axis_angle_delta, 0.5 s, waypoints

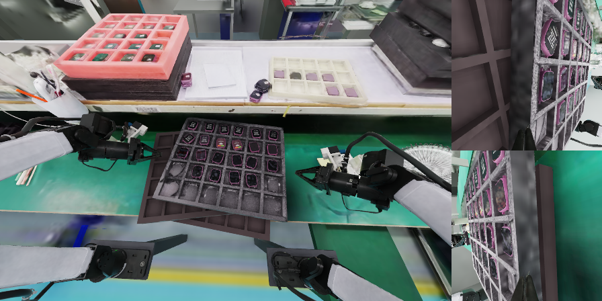R 280 -293 125, 44 68 -58, -16 -58 -80, 0. L 338 217 125, 22 -78 -58, -2 -60 80, 0. Camera 119 -53 567, 48 3 -88, 3 -100 -1

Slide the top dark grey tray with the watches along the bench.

right position: 0.2 0.3 0.3; rotation: 0.78 -0.62 0.01 1.8
left position: 0.2 0.0 0.2; rotation: -0.80 -0.54 -0.26 2.1
